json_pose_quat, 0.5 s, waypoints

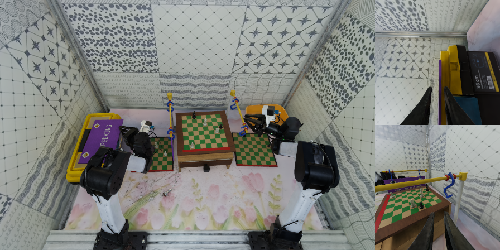R 467 -235 232, 48 88 5, 88 -48 0, 17. L 430 349 188, 64 77 0, 0 0 -100, 22. Camera -99 49 879, 63 -1 -78, 0 -100 1
{"right": {"position": [0.467, -0.235, 0.232], "rotation": [0.371, -0.592, -0.352, -0.623], "gripper": 0.017}, "left": {"position": [0.430, 0.349, 0.188], "rotation": [0.666, -0.665, 0.240, -0.238], "gripper": 0.022}}

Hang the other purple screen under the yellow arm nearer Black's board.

{"left": {"position": [0.449, 0.372, 0.184], "rotation": [0.665, -0.664, 0.245, -0.237]}}
